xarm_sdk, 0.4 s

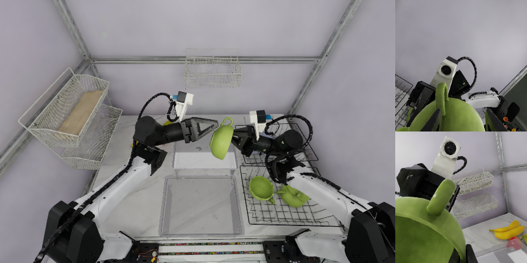R 303 -48 358, 23 96 18, 95 -18 -24, 7. L 282 4 430, 7 -97 22, -76 9 65, 43. Camera -55 59 796, 64 -1 -76, -1 -100 1
right.set_servo_cartesian([302.9, -48.3, 357.7, -53.5, -72.6, -48.5])
right.set_gripper_position(63)
left.set_servo_cartesian([282.0, 3.6, 430.4, 71.0, -46.7, 18.2])
left.set_gripper_position(399)

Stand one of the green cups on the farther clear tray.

right.set_servo_cartesian([298.0, -49.9, 362.5, -48.9, -73.2, -52.2])
right.set_gripper_position(0)
left.set_servo_cartesian([294.4, 2.7, 422.1, 72.3, -45.0, 19.7])
left.set_gripper_position(409)
